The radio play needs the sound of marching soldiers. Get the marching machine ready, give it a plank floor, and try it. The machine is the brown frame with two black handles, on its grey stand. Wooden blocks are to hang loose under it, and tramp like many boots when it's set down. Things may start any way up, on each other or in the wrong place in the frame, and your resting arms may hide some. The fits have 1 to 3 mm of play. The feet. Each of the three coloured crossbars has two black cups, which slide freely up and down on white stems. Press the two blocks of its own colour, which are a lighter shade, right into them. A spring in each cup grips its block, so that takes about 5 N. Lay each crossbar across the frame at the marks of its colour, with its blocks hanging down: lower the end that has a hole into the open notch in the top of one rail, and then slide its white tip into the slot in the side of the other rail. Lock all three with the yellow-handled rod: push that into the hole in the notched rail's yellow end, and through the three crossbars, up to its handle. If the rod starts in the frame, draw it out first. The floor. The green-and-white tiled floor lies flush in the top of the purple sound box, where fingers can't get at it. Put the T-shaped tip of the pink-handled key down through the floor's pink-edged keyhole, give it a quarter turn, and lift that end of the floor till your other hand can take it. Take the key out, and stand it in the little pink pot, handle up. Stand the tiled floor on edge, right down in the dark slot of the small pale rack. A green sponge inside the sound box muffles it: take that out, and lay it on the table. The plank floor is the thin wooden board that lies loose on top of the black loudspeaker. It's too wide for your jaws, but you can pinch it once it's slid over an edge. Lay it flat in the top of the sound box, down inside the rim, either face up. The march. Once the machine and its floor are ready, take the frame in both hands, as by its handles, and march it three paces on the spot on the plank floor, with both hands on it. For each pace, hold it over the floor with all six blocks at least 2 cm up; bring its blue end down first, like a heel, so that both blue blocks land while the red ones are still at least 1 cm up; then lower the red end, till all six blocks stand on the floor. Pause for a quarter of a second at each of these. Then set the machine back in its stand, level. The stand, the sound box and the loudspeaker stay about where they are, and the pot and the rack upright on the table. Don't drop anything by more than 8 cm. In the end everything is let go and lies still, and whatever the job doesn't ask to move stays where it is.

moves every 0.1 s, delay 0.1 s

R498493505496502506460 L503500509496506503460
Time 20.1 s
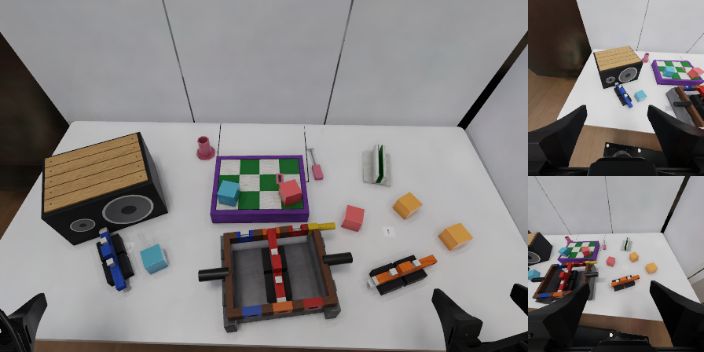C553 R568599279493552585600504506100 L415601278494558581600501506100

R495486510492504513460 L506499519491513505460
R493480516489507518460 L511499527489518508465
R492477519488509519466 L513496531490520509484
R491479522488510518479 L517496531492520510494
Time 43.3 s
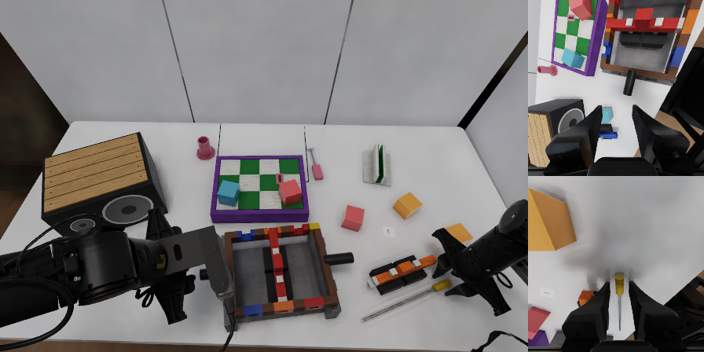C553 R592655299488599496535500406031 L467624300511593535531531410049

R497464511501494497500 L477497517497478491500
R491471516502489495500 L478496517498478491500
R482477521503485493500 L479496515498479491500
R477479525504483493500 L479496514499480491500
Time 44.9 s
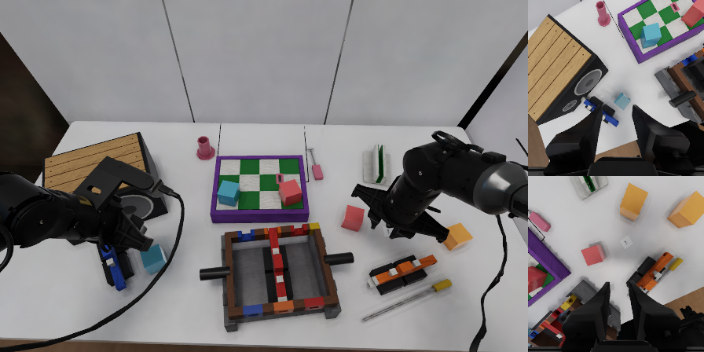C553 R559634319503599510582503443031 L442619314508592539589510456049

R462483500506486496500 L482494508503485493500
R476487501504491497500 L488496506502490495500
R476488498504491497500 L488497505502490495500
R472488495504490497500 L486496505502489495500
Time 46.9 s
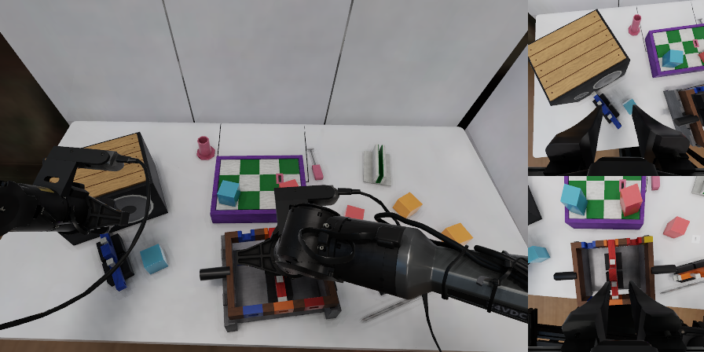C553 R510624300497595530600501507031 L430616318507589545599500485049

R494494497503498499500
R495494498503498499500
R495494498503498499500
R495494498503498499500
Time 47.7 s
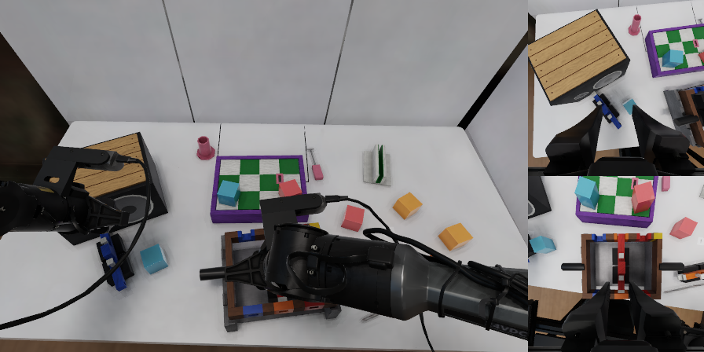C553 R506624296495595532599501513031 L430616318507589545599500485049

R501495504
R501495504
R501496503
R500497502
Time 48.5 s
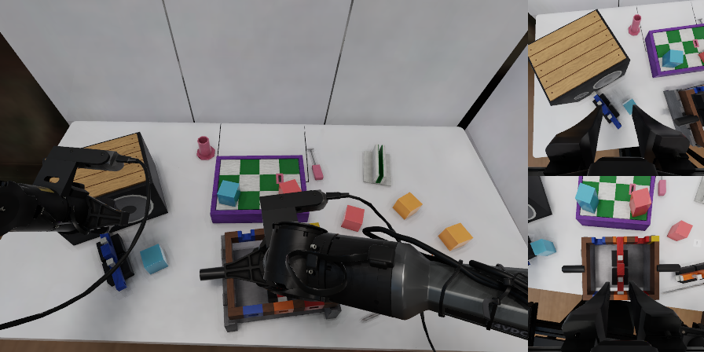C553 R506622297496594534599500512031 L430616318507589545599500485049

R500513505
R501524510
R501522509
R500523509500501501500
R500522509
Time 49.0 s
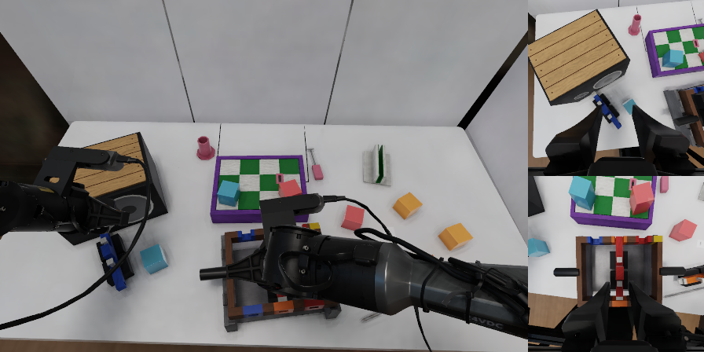C553 R507628299498594533599498512031 L430616318507589545599500485049

R500523509
R500519507
R500516506
R500513505
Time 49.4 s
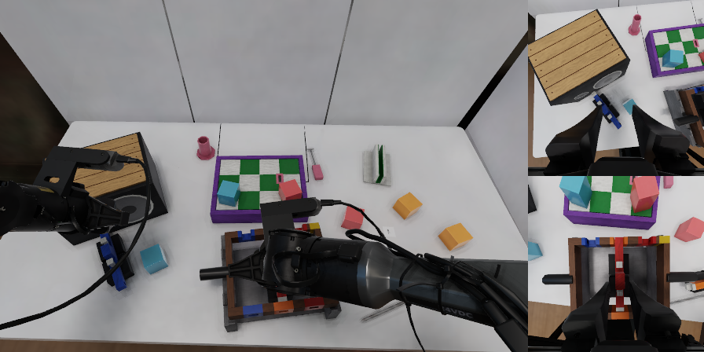C553 R506633301498594534599498511031 L430616318507589545599500485049

R501512505
R501511504
R501511503
R501511503
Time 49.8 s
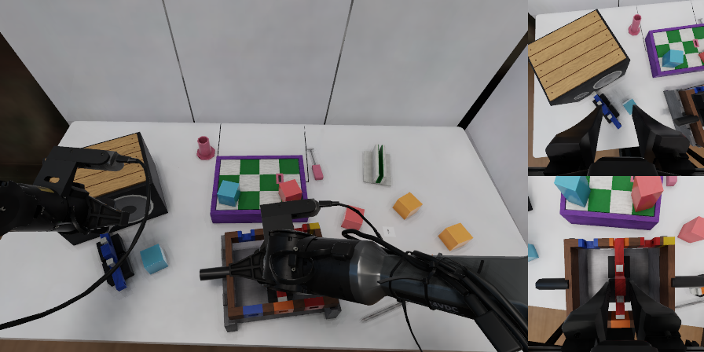C553 R506636302498594534599499511031 L430616318507589545599500485049

R501512503
R501509503
R501506502
R501504501500500501468
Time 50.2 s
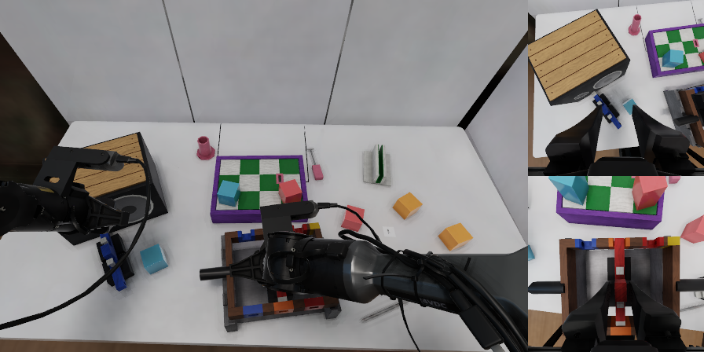C553 R506639303498594534599499511031 L430616318507589545599500485049

R501503500500500501468
R501503500500500501484
R501503500499500501485
R501503500499500501485
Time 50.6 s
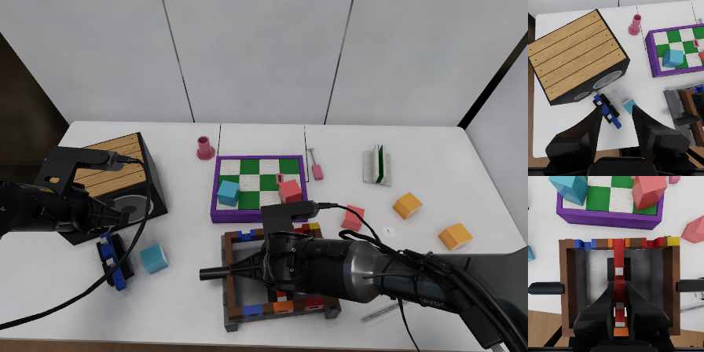C553 R506639303497594534599499511016 L430616318507589545599500485049

R501503500500500500485
R501503500
R501503500
R501503500
R501503500
R501503500
R501503500
R501503500
R501503500
R500501505
R499499509
R498499514
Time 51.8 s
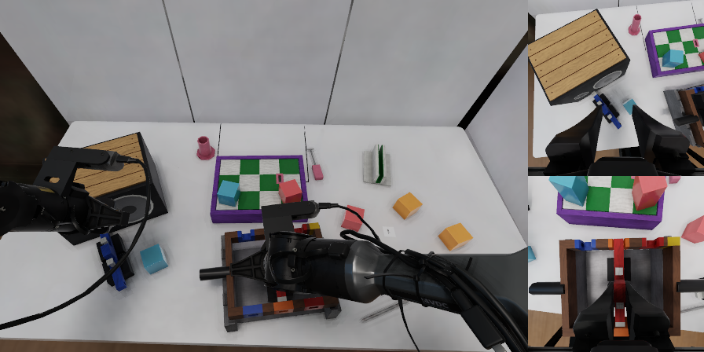C553 R506639304497594534599500511016 L430616318507589545599500485049

R497499517
R497499513
R498499508
R499497504496500500490
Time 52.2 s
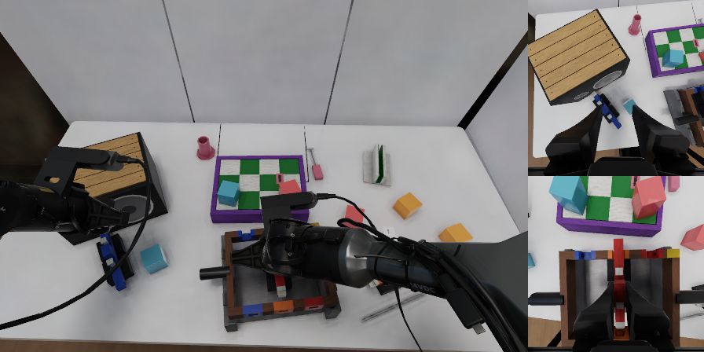C553 R506639308497594535599499511016 L430616318507589545599500485049

R499495502492500499490
R499494501490500499490
R499493498490499498490
R499495493493499499490
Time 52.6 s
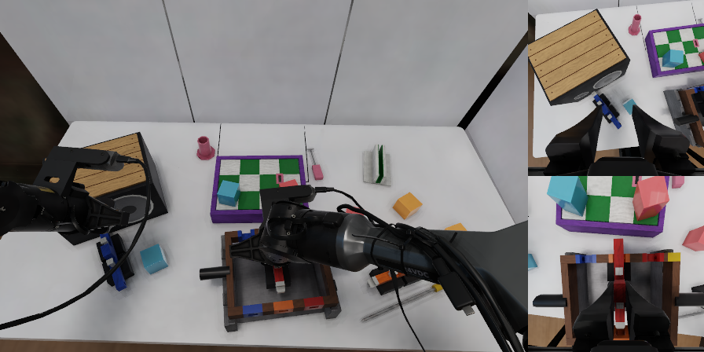C553 R506638310497596528599500511016 L430616318507589545599500485049

R500496488496499499490
R500496488
R501495488
R501490489
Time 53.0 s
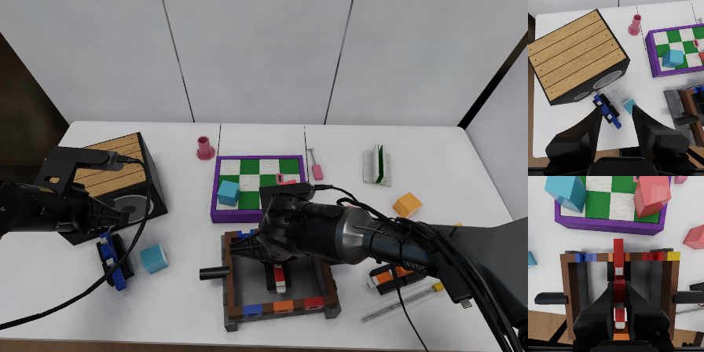C553 R506638309497597525599500511016 L430616318507589545599500485049

R501485491
R500476493
R499468495
R499462496
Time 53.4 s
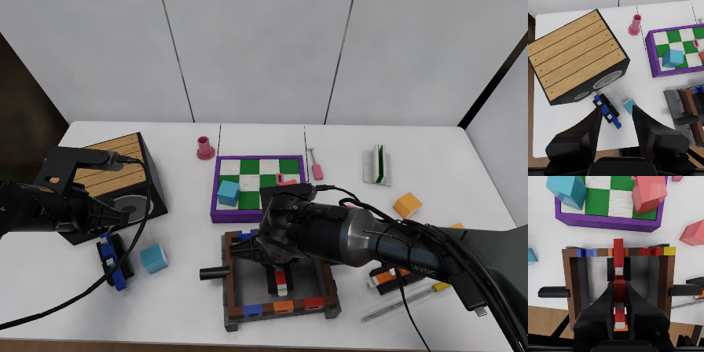C553 R506635307498597524599499511016 L430616318507589545599500485049

R499460496
R499460495
R499461495
R499461495
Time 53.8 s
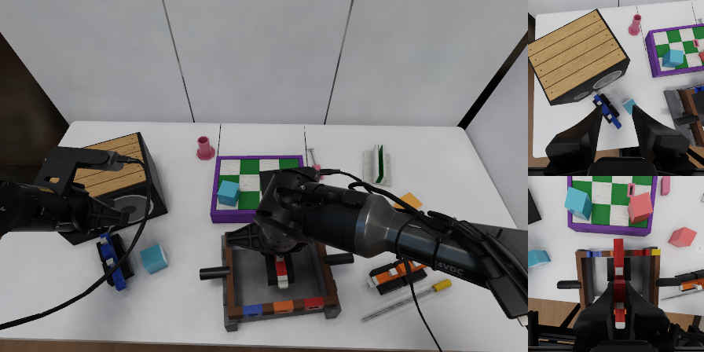C553 R506624307499597524599499510016 L430616318507589545599500485049

R499461494
R499471494
R500482494
R500490494
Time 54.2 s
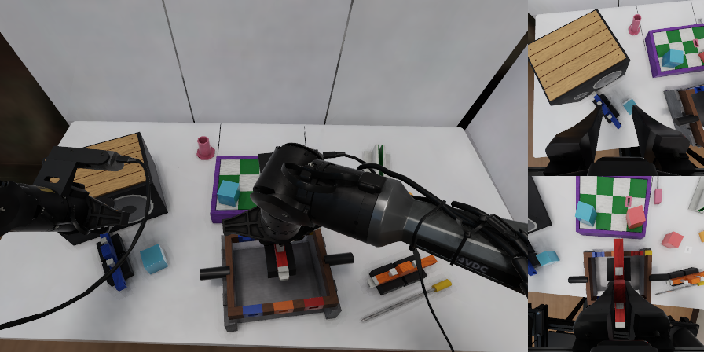C553 R506615307499597525599499510016 L430616318507589545599500485049

R499492495
R499492495
R498492495
R498493496
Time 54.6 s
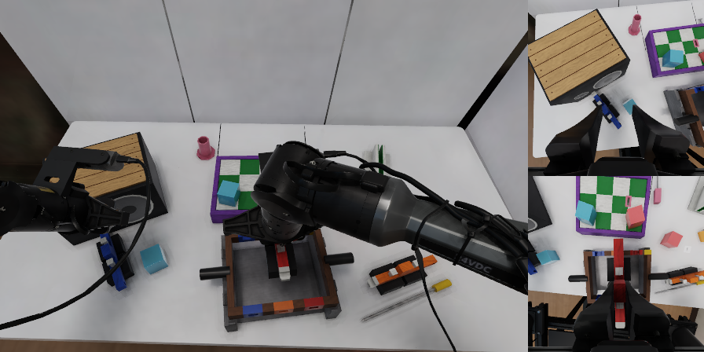C553 R506614307499597524599499510016 L430616318507589545599500485049

R499495498
R499498499
hold
hold
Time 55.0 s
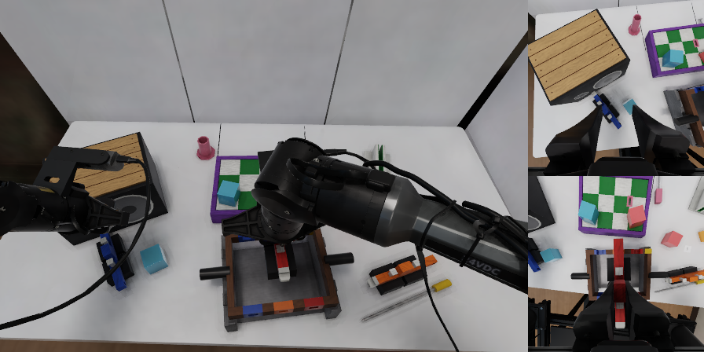C553 R506612306498597524599500511016 L430616318507589545599500485049

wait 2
R498497515502497504490
R496494530502494508490
R494492541503492511490
R493493534503494510490
R496497535504494509490
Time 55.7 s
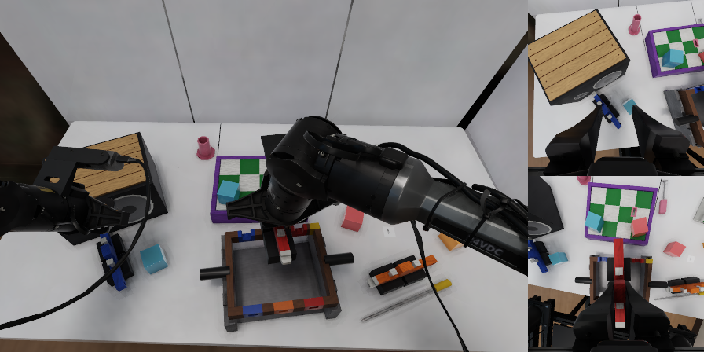C553 R506611312491597524599505516016 L430616318507589545599500485049

R501500538505493508490
R503500545506492509490
R502500537506494507490
R506502535506495507490
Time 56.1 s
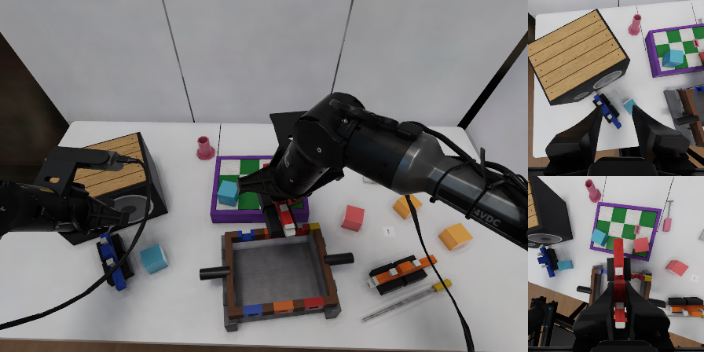C553 R507610325480594527596514525016 L430616318507589545599500485049

R512504537507496506490
R516506541507496506490
R513508532506497504490
R517512529505497502490
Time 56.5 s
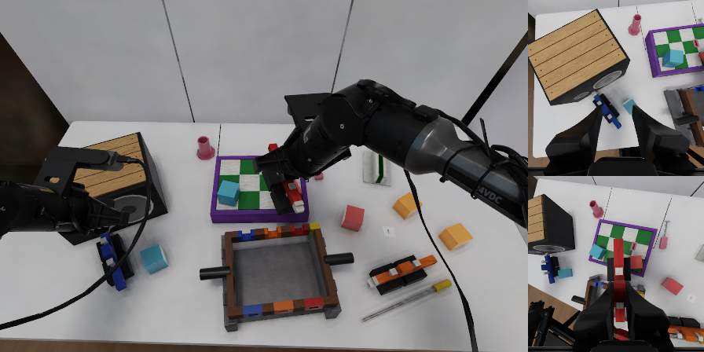C553 R512609336472591532594518531016 L430616318507589545599500485049

R522515529505498502490
R525517531506498502490
R521515527505499502490
R519514522504499501490
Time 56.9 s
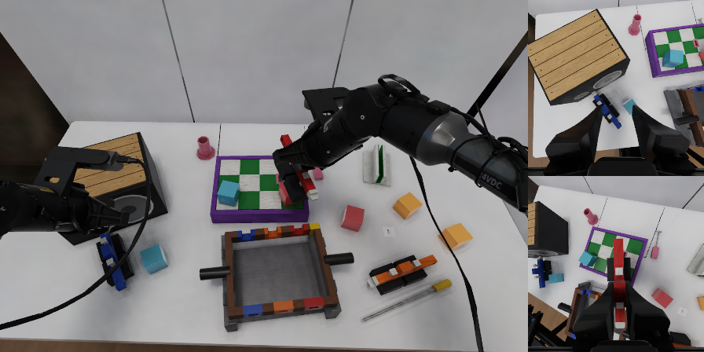C553 R518612343470589535592518534016 L430616318507589545599500485049

R517513517504500500490
R517513515503501500490
R515513514
R513511512502501500490
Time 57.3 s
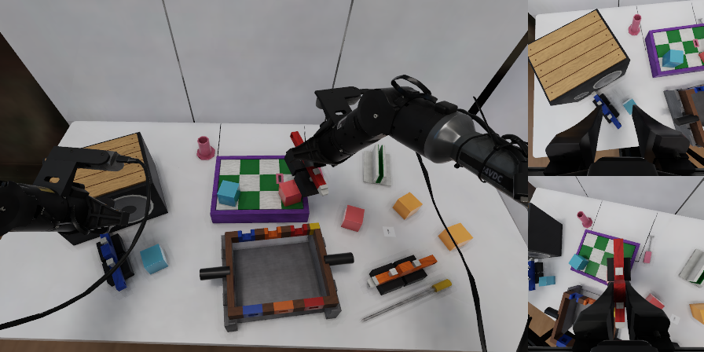C553 R524616348469587537592517536016 L430616318507589545599500485049

R511510510
R510509509
R509509509502501500490
R509509509
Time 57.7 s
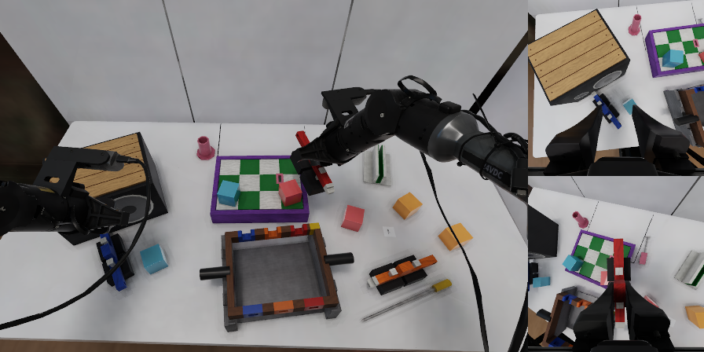C553 R527617350469587538592516537016 L430616318507589545599500485049

R509509509
R507508507
R505507506
R504506505
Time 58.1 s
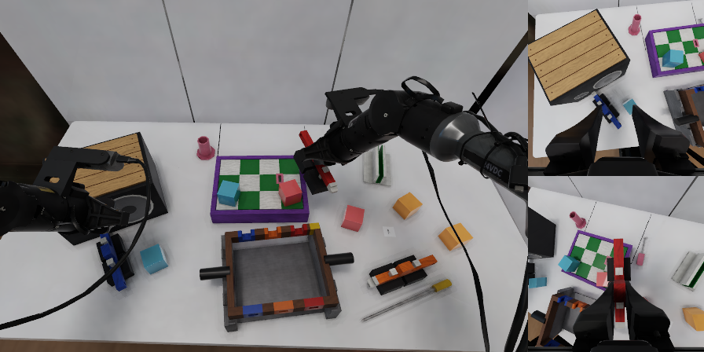C553 R529619352469587539592516537016 L430616318507589545599500485049

R503505504
R503505504
R503505504
R502504503
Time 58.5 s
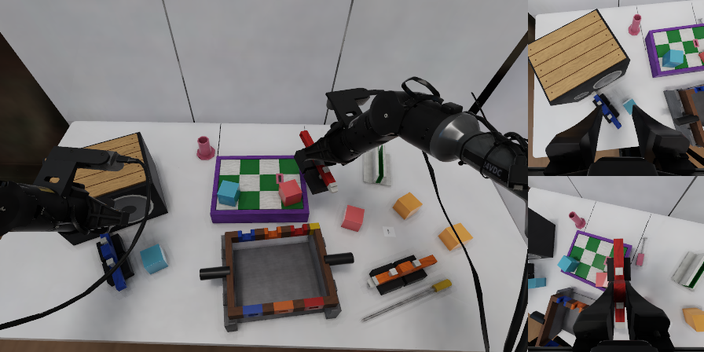C553 R530619352469587539592516537016 L430616318507589545599500485049

R501502502
hold
hold
hold
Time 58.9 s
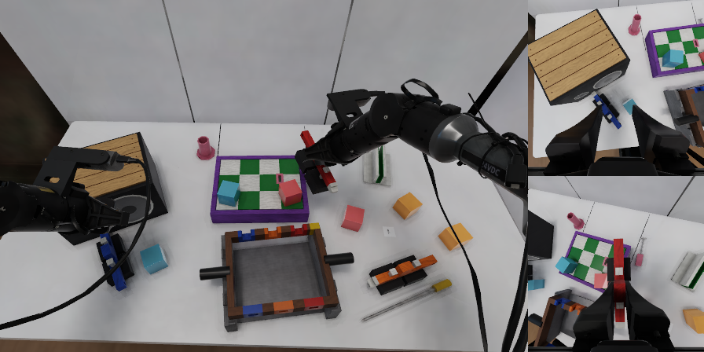C553 R530620353470587540592516536016 L430616318507589545599500485049

hold
R486501499
R472502498
R462502497501501501490
R459500498
R473498501
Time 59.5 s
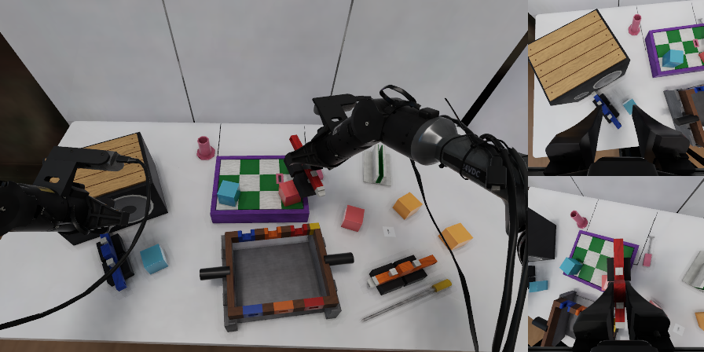C553 R522622351469587539592517535016 L430616318507589545599500485049

R486498503
R495500503
R498503504
R499506503
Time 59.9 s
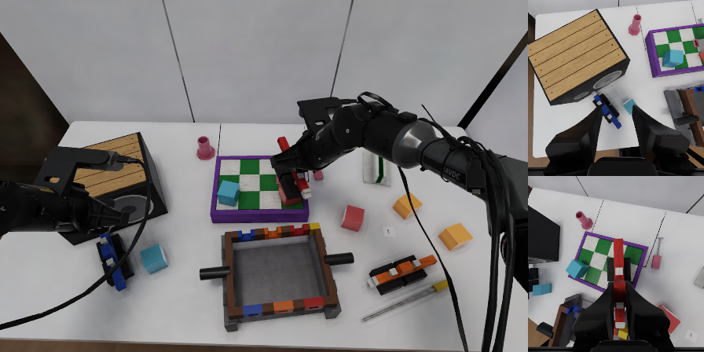C553 R517623351469587539592517535016 L430616318507589545599500485049

R499511502
R499509500
R498504500
R496501501
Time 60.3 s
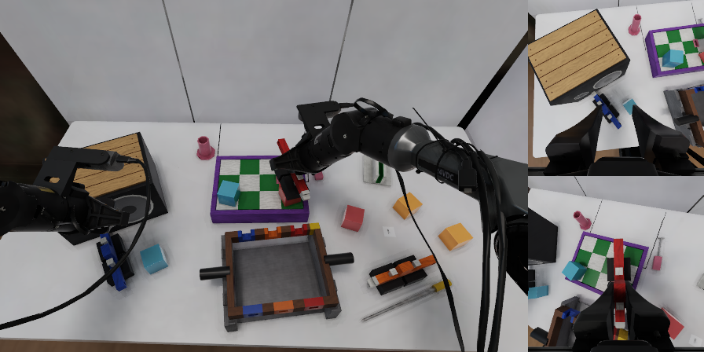C553 R517626352469586540592517535016 L430616318507589545599500485049

R493499502
R493499503
R491497504
R493496503
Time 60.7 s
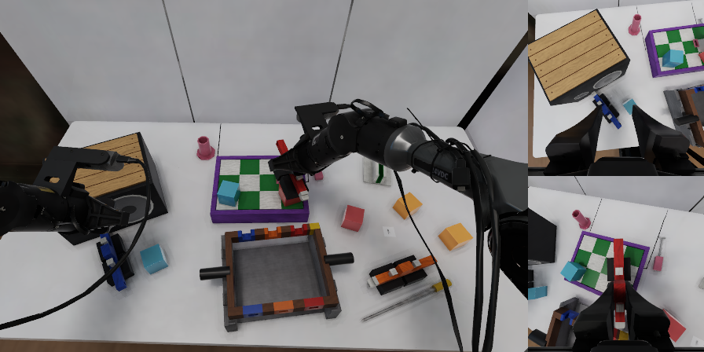C553 R516627353470586540592517535016 L430616318507589545599500485049

R495496502
R495498501499500496490
R494499502498500493490
R492503502494500485490
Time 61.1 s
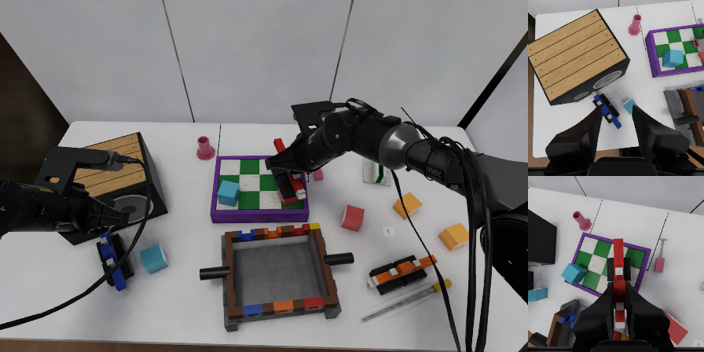C553 R515627354470586540592516534016 L430616318507589545599500485049

R492507502492500480490
R496512500493500483490
R501515498496501490490
R505520495496501494490
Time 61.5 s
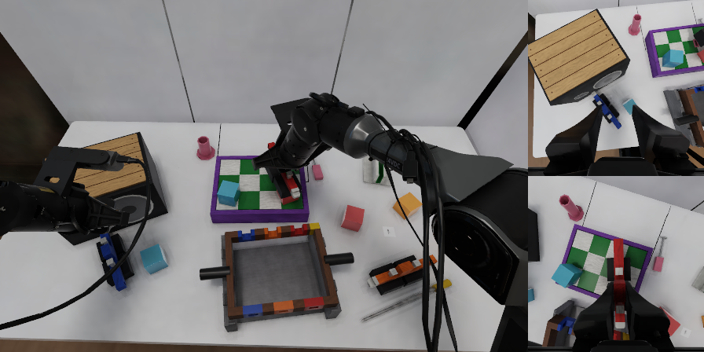C553 R511630355485593533594503535016 L430616318507589545599500485049

R506523492496501495490
R506522492496500495490
R508526490494500494490
R509527488493500494490
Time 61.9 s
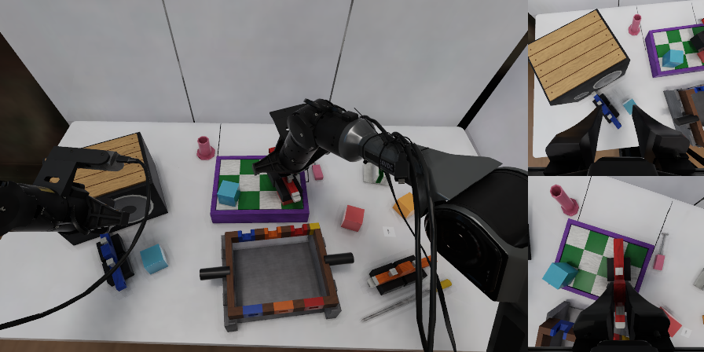C553 R512633354487594532594502534016 L430616318507589545599500485049

R509526487492501494490
R510529485491501493490
R510531484491500493490
R511533483490501492490
R512535482489501492490
R512537481488501492490
R513539480488501491490
R512539480488500491490
R512538480488501492490
R512538481488501492490
R512538480488501492490
R511538480488500492490
R511538480488500491490
R511538480488500491490
R511538480488501492490
R507515489496500497490
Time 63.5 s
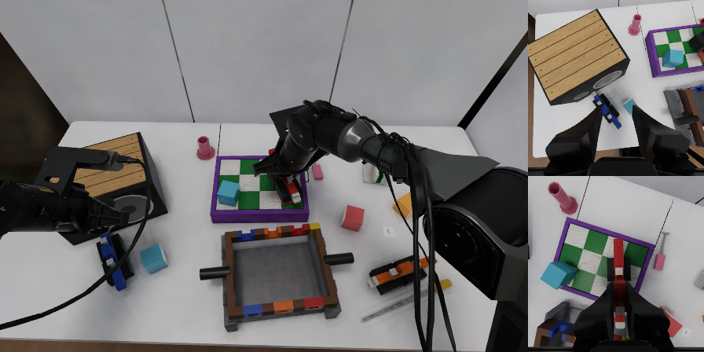C553 R512634354487594532594501534016 L430616318507589545599500485049

R503491498503500501490
R506479499502501501490
R509466501500503500490
R519461501500507502490
R528460500501510504490
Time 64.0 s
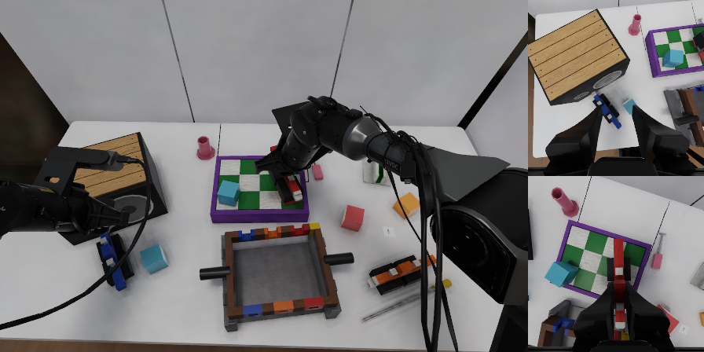C553 R513630354487594533594502533016 L430616318507589545599500485049

R537469495501513505490
R541477490500515505490
R538485489499514505490
R536490487499514505490
